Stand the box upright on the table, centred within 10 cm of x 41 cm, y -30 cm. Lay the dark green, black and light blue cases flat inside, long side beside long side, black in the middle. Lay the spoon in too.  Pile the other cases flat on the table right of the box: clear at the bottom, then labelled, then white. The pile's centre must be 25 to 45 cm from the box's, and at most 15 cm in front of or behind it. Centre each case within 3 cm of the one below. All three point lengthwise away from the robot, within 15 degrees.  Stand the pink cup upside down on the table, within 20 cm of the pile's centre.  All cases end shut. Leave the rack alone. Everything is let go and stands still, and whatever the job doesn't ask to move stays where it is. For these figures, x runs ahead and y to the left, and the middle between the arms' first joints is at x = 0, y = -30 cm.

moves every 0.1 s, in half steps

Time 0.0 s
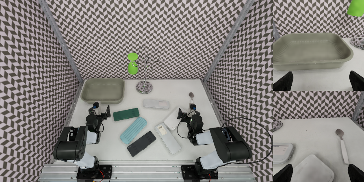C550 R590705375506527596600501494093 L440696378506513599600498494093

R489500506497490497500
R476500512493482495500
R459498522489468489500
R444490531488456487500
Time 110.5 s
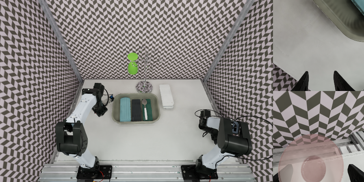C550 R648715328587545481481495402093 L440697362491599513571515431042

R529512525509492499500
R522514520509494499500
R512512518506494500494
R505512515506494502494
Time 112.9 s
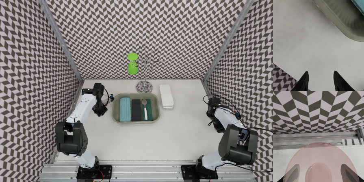C550 R642702340566575491494492400069 L440697362491599513571515431042

R421532541496484568500
R420534543496482568500
R421532546498482568500
R420532548498482568500
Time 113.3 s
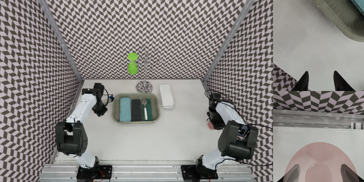C550 R632705345543590492504490401069 L440697362491599513571515431042

R420530550498484568500
R420530548498484568500
R423528547500486569500
R421528546501484567500
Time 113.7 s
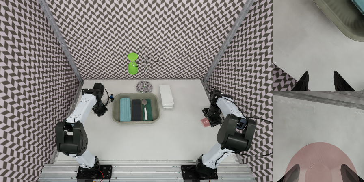C550 R624708351516598492513489401069 L440697362491599513571515431042

R420528548501484567500
R419532547501484567500
R423532547502486565500
R438526535502490553500
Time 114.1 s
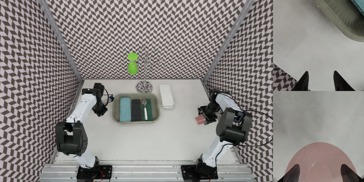C550 R615713356490599489522492403069 L440697362491599513571515431042

R447524530504492545500
R453520526504494538500
R458522528505496535500
R466520525503496529500
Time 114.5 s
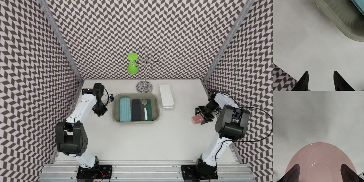C550 R611716358477596488526494404069 L440697362491599513571515431042

R472518521506498524500
R477518521505500519500
R479520520506500517500
R482522519504500517500
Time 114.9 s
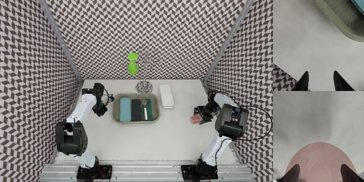C550 R610717359473595488527495404069 L440697362491599513571515431042

R482526517505500515500
R485528516506500513500
R485524516506500513500
R485522511504502512500
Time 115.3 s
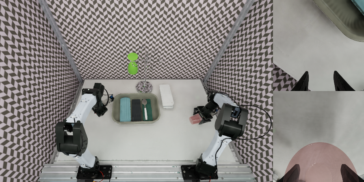C550 R610718360472595489528497404069 L440697362491599513571515431042

R483520510502502512500
R482518508501502513500
R482518508501502513500
R482518508501502513500
R482518508501502513500
R482516508502502512500
R482516508502502512500
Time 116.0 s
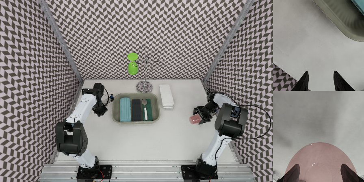C550 R609719360471595489528497404069 L440697362491599513571515431042

R484514507500502511500
R486510507501500509500
R487510506501500509500
R489508506501500509500
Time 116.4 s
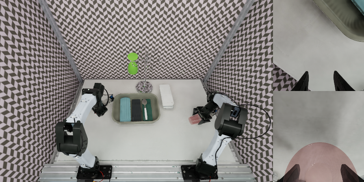C550 R609720360470595488528497404069 L440697362491599513571515431042

R488506508503500508500
R488506508503500508500
R488506508503502508500
R489506506503502508500
R489506506501500507500
R489506506501500507500
R489506506501500507500
R489506506501502507500
R489506506501502507500
R489506506501500507524
R489506506501500507524
R489506506501502507515
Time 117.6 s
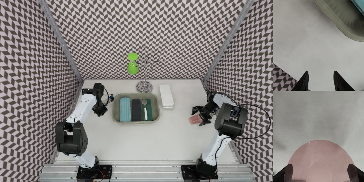C550 R609720360470595489528497404092 L440697362491599513571515431042

R489506506501500507500
R489506506501500507500
R489506506501500507500
R489506506502500505500
R489506506503500503500
R491506505507500488500
R496506505511502472500
R500498506515502458500
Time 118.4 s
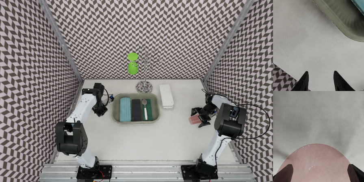C550 R608723358475596488528495404092 L440697362491599513571515431042

R506484517524502447500
R514480525528502442500
R519484523527504440500
R523488524527506440500
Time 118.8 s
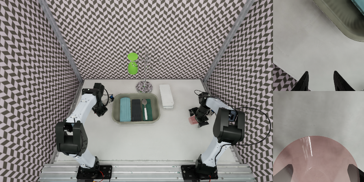C550 R607722358501600495530495405092 L440697362491599513571515431042

R523486524527506440500
R524484525527506440500
R524478525529506438500
R524478525531506439500
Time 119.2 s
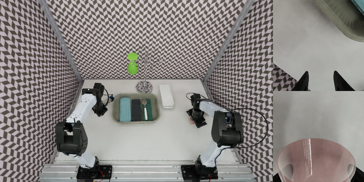C550 R608723358525597501530493405092 L440697362491599513571515431042

R525476523532506437500
R524472525532506437500
R524470527534506438500
R523468524534506438500
